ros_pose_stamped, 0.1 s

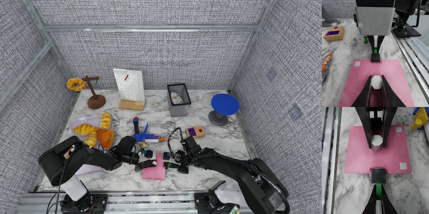R 162 -105 31, 6 61 -79, 100 -9 0, 8. L 167 -13 50, -7 -88 -46, -100 7 0, 20. Camera -128 -44 878, 63 -1 -78, -1 -100 0
right_pose: {position: {x: 0.1615, y: -0.1052, z: 0.0306}, orientation: {x: -0.699, y: -0.637, z: -0.240, w: 0.217}}
right_gripper: {position: 0.0076}
left_pose: {position: {x: 0.1669, y: -0.0135, z: 0.0498}, orientation: {x: 0.583, y: -0.627, z: 0.351, w: 0.380}}
left_gripper: {position: 0.0198}

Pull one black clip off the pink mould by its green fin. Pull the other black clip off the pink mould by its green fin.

right_pose: {position: {x: 0.1573, y: -0.1179, z: 0.0296}, orientation: {x: -0.696, y: -0.640, z: -0.240, w: 0.218}}
right_gripper: {position: 0.0000}
left_gripper: {position: 0.0000}
